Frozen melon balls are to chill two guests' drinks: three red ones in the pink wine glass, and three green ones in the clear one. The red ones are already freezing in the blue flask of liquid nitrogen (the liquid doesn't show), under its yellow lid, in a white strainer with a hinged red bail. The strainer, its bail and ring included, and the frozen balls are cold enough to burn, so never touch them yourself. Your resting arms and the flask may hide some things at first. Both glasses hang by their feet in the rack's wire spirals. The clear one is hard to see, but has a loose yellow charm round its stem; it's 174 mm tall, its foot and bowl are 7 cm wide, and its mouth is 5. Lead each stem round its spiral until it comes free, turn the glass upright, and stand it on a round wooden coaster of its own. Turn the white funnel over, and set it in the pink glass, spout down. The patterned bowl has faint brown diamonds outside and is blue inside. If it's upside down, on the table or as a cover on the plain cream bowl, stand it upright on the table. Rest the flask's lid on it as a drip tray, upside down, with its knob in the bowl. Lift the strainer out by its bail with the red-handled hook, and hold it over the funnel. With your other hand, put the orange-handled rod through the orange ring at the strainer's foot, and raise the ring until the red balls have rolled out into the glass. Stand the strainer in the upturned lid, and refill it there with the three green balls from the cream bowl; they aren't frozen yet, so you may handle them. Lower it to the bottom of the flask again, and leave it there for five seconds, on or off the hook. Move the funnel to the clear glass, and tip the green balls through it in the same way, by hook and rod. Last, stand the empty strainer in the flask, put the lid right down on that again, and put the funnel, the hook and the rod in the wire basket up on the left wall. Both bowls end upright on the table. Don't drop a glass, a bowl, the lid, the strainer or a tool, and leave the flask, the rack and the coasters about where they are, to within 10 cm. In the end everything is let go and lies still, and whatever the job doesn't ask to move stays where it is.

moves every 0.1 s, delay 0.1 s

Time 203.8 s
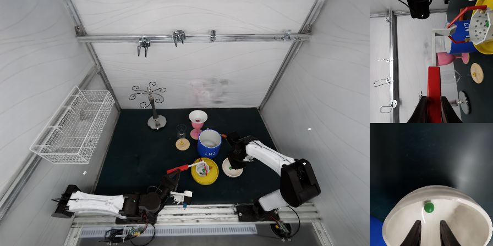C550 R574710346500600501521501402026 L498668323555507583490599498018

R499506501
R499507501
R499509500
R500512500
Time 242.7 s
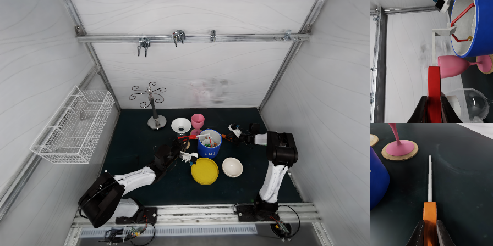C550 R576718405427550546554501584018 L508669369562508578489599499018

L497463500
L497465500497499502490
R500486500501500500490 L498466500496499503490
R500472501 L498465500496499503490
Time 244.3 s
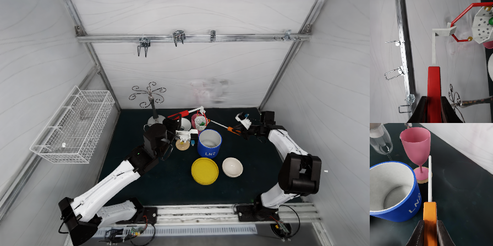C550 R575676388431555547556501583018 L497622366535508594489599496018

R472460475503498505490 L470490496501480497490
R467464477504498505490 L471493496501480497490
R466468478504498505490 L473496496501482497490
R463469482505499506490 L474501496501483497490
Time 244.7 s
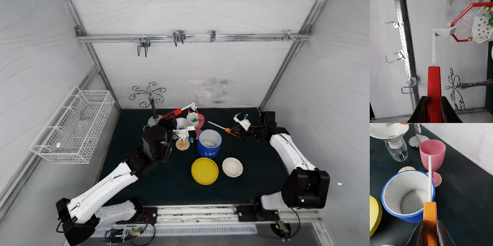C550 R566668379430554546555501583018 L490620365519506598491600496018

R462470486505500507490 L475507496500483497490
R465473490506500508490 L479510497500485497490
R466474497507501508490 L484513498500488497490
R469475502508501508490 L487512498501490497490
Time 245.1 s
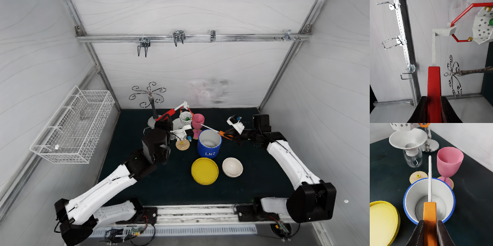C550 R556665372429554545555503583018 L485621363506506600492600495018

R471475505508501508490 L489509498501492497490
R475476510509500507490 L491505498501493496490
R480477513509500507490 L493502498502495496490
R482478514509499506490 L495503498501496497490
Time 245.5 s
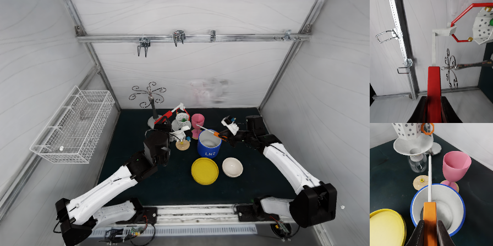C550 R550665372429552547557504582018 L482623363500505600493600495018

R482481513508499506490 L496504499501497497490
R484484512507498506490 L497503499501497498490
R484484512507498506490 L498503499501498498490
R485484512507497505490 L498503499
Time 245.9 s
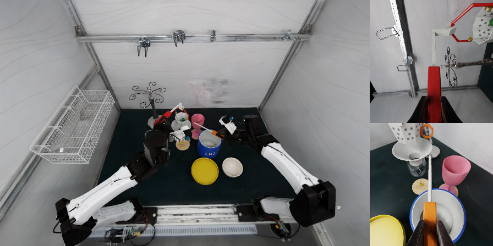C550 R548664374429551549558503581018 L482624363499505600493600495018

R483485512507497505490 L499503499
R484485512507497505490 L499503499
R486482511508497506490 L499502499
R488480509508497506490
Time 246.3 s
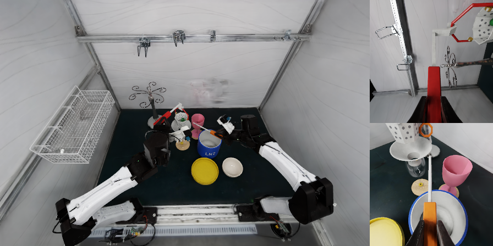C550 R546666375430552548558503581018 L481624363498505600494600495018

R489479508508497506490
R489480507507497505490
R489481507507496505490
R490482506507496505490
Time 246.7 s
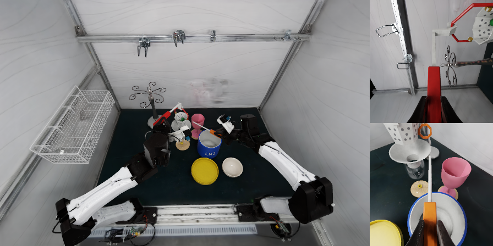C550 R545665375429551549558503581018 L481624363497504600495600496018

R493483505506497504490
R494483503505498504490
R496487502504498503490
R498493501
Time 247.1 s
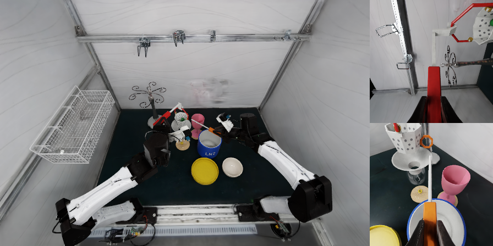C550 R543661377426545550557501582018 L481624363497504600495600496018

hold
hold
hold
hold
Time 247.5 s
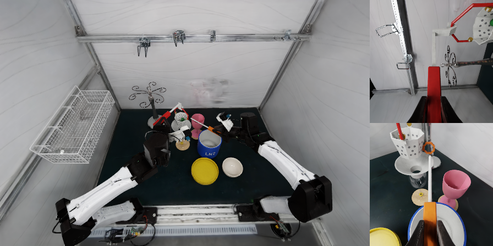C550 R543661377425544550556501583018 L481624363497504600495600496018

R501501500
hold
hold
R501501500
R501502500
R501502500
R501502500
R501502500
R501502500
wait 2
R494499503
R486497506
R486497506
R490498504
R497499503
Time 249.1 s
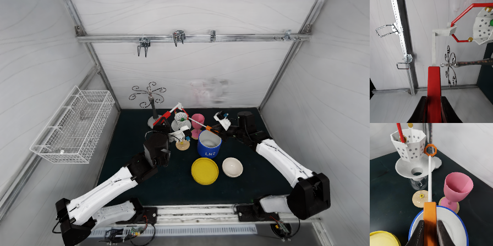C550 R539661378425545549555501583018 L481624363497504600495600496018

R499498502
R498497502
R498498502
R496498502
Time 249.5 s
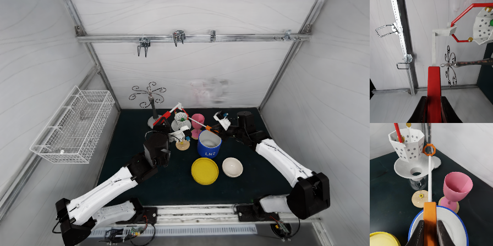C550 R540660378426545550556501583018 L481624363497504600495600496018

R495499503
R492498505
R490497507
R488497509
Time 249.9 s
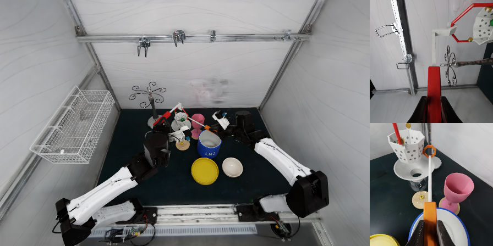C550 R537660379426546549556501583018 L481624363497504600495600496018

R488497510
R492497507
R493497507
R493497506
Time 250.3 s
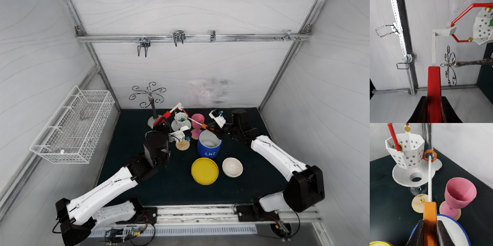C550 R534660381426546549556501583018 L481624363497504600495600496018

R492497507
R492498506
R493498506
R492498506
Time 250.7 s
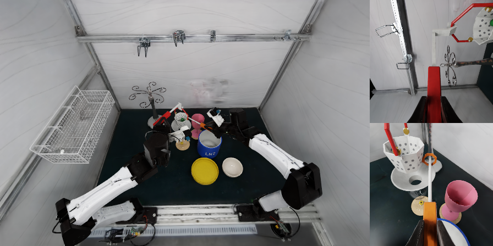C550 R532660383426546549556501583018 L481624363497504600495600496018

R494497506
R496498504
R499498502
R499498501
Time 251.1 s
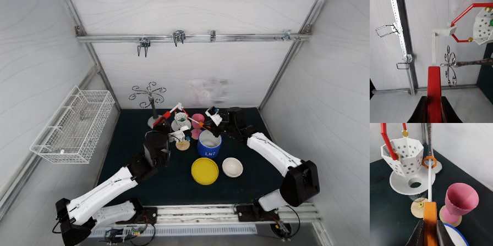C550 R530660384426546549556501583018 L481624363497504600495600496018

R499498501
R499498501
hold
hold
hold
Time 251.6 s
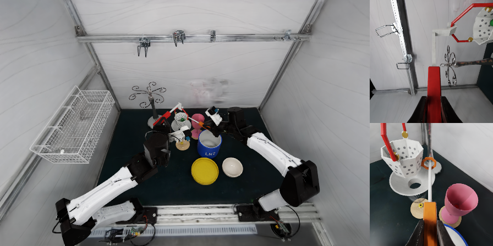C550 R530660385426545550556501583018 L481624363497504600495600496018

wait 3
R503497502 L499501501
R505494505500501500490 L498502502500499500490
R506490507 L498503502
R507489506 L497503502
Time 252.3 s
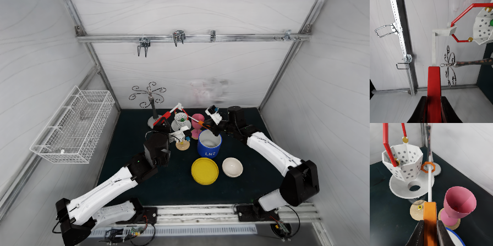C550 R530657386425543551556500583018 L481625363497504600495600495018

R507490506 L498504503
R507491505 L498504503
R506492503 L497503503
R505493501 L497502503
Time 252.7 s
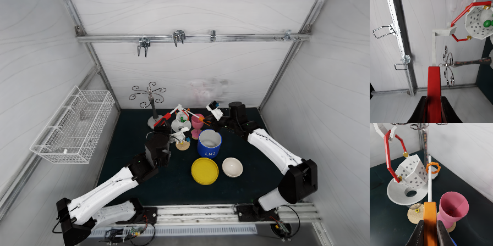C550 R531653388426543552557499582018 L481627363497505600494600495018

R503493499498498499490 L496502503
R501492497498497499490 L496502503
R500493495498497499490 L496503503
R499494493498497499490 L496503503
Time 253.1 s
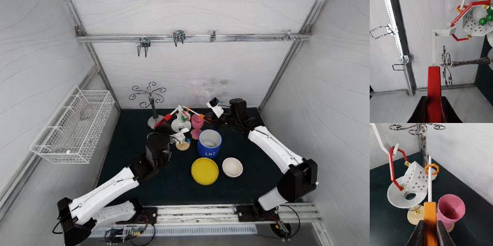C550 R531648389426543552558500582018 L481629363497506600493600494018

R498494492498497499490 L496503502
R498494491 L496502501
R498494491 L496501501502499498490
R496495490 L496500501502499498490
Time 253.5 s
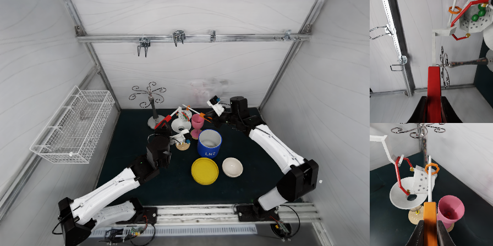C550 R531646389426544552557500582018 L481631364497506600493600494018

R496496489 L496500501
R497494489 L496500501
R498493490 L496500501
R499492490 L496499501
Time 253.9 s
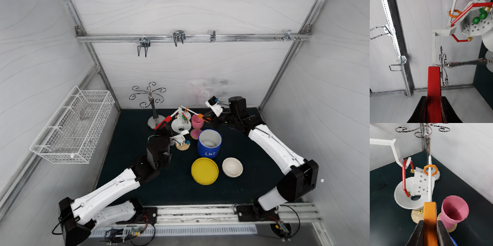C550 R529646387426545549556501583018 L481633364497506600494600494018

R499490490 L496498501
R499488489 L495498501
R499486488 L495497501
R499485487 L495497501
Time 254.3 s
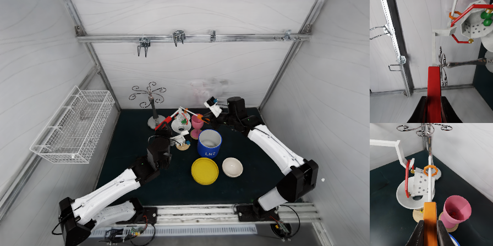C550 R527646386426546549556501583018 L481634364497506600494600494018

R500485487 L496496501
R501484487 L496496501
R503485489 L497496501
R503486490 L498497500
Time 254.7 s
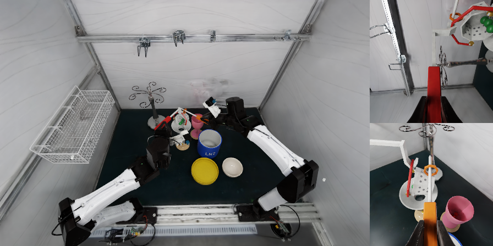C550 R526646384426546549556501583018 L481633364497505600494600495018

R504487491
R504488492
R504488491
R503488491
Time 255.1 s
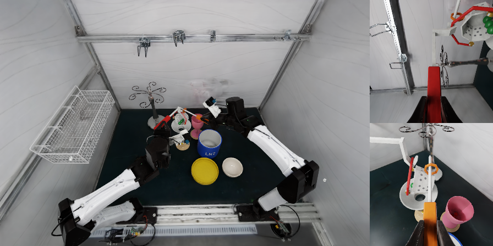C550 R526645384426546549556501583018 L480632364497504600495600496018

R503489492
R502492495
R500498498
hold
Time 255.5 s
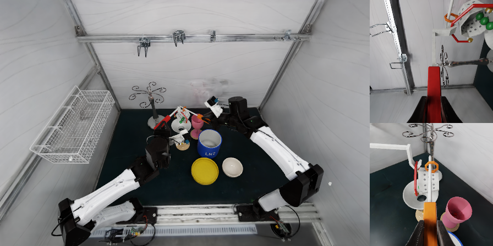C550 R527642382426545550556500583018 L480632364497504600495600496018

R499503501
R499502501
R499502501
R499502501
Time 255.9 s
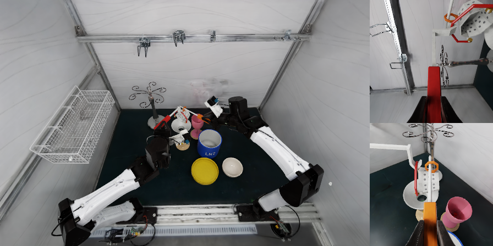C550 R527642382426545550556500583018 L480632364497504600495600496018

R499502501
R499502501
R499502501
R499502501
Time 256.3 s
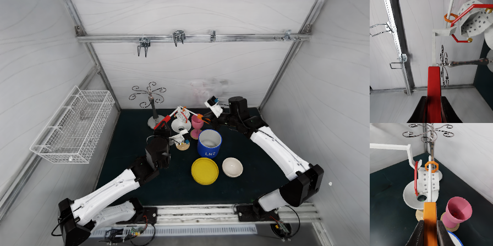C550 R527642382426545550556500583018 L480632364497504600495600496018

R499502501
R499502501
R499502501
hold
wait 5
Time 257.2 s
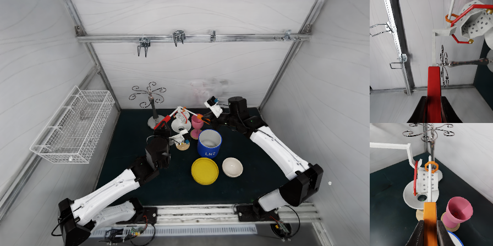C550 R527642382426545550556500583018 L480632364497504600495600496018

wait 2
R503501503501501501490 L500501500
R506503506
R508506510 L500500501
R510511512 L500498501
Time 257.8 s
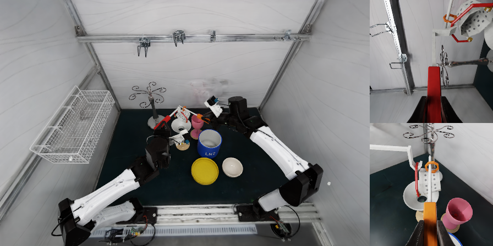C550 R527641382425544550555500583018 L480632364497504600495600496018

R512516515 L500495501
R512518515 L500492501
R510520512 L500488501
R508520510 L500483501
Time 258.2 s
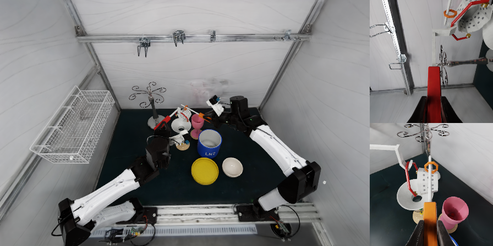C550 R530645387425544550557502582018 L480633364497505600494600495018

R506521505 L501480500
R506522503 L503480499501501498490
R503523499 L504483498
R501522495 L504485498
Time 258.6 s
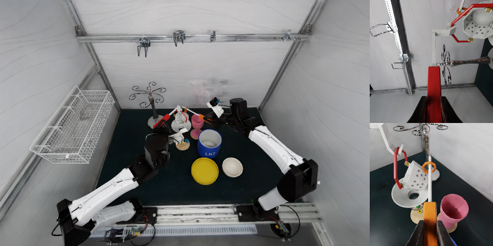C550 R530651388425544549556503583018 L480629363497505600494600495018

R500520493 L504487498
R501516492 L504487499
R501511490503500499490 L503487499
R500506490504501499490 L503486499
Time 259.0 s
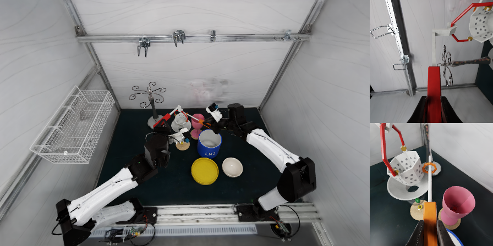C550 R530659387425546548555504583018 L481628363498506600493600494018

R502500492504501499490 L502487499501500497490
R503496495504502499490 L502488500501500497490
R505495497503502499490 L502489500501500497490
R506497497503502499490 L502490500502500497490
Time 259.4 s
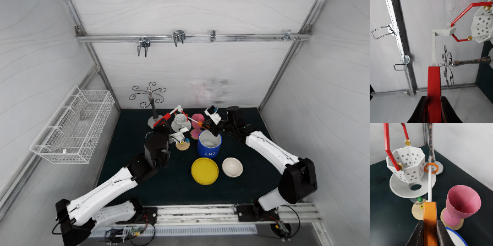C550 R529660386425545548555503584018 L481627363498506600492600494018

R506497497502502499490 L502490500502500497490
R506497496502502499490 L502490500502500496490
R511499494502501498490 L502491500502500496490
R515503492501499498490 L501493500502499497490
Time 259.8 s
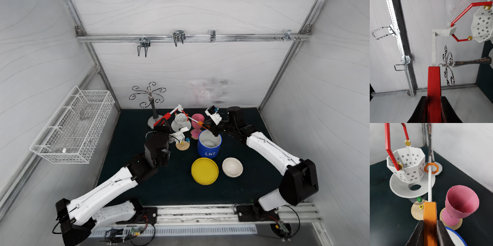C550 R530659385425544549556501583018 L481625363498506600494600494018

R521508489 L500496500
R523511485498499497490 L500497500
R528511479497499498490 L499497500
R530509474497498499490 L499497500
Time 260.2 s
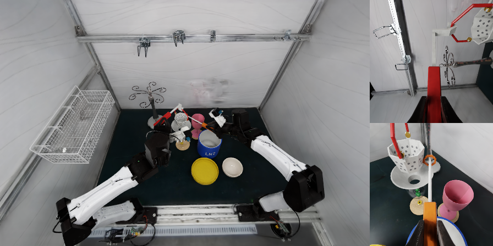C550 R535659382426544551556499583018 L481625363497505600494600495018

R527506478498498500490 L500497500
R522504483498499501490 L500498500
R518497491500500500490
R519493495502501500490
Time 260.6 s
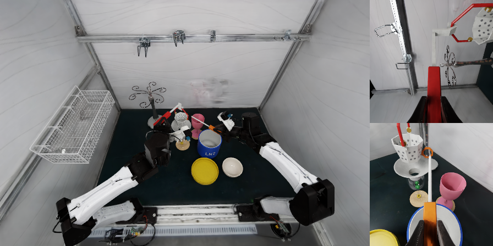C550 R544658376426542553558498582018 L481625363497504600495600495018

R527479501506504499490 L502500499499502500490
R533468505510506499490 L505499499499503500490
R527456511515509499490 L512498497499506501490
R518445516519510500490 L518500496498509502490
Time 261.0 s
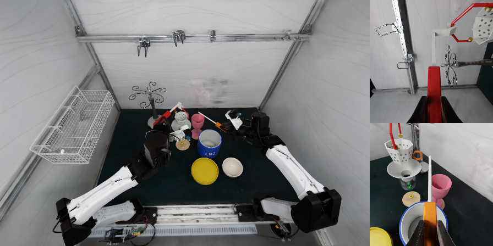C550 R555650378432537563565491576018 L482623362498503600497600497018

R509448518518509500490 L529502495497514504490
R506454519517509500490 L536504495496517505490
R504470515511507500490 L543509495496520506490
R503484511506505500490 L547514495496521506490
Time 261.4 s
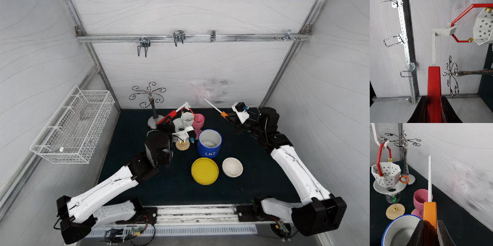C550 R557636382436525573570478568018 L490621361511504599496600497018

R503492508502503500490 L547523496496521507490
R501495506 L546527497496520506490
R501495505 L541532499497517505490
R501495505 L538537500498514504490
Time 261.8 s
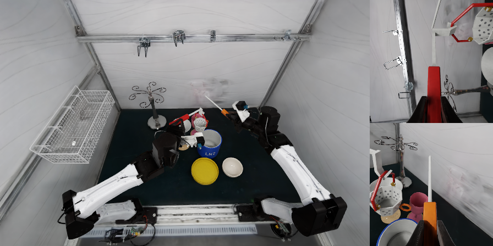C550 R557635382437523574571477567018 L503626360528508596493600494018

R500497505 L531538501499511504490
R500501504 L526534501499509504490
R500504503 L518523500500507502490
R500504502 L513515500501505501490
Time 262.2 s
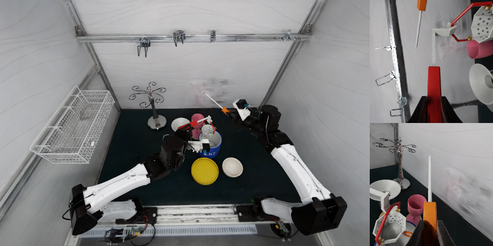C550 R557633383438522575571476566018 L510635361535511593489599492018

L508510499501504501490
L506510499501503502490
L504510499500502503490
L504511499500502503490
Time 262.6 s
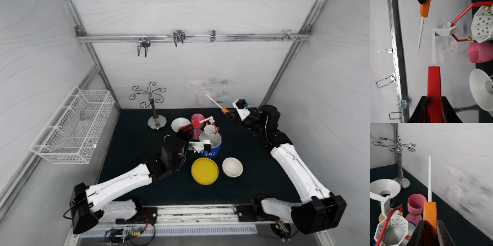C550 R557634384438523575571477566018 L512636361538509592491599494018

L504512499499502503490
L503512499499502503490
L503511499499502504490
L502508499499501503490
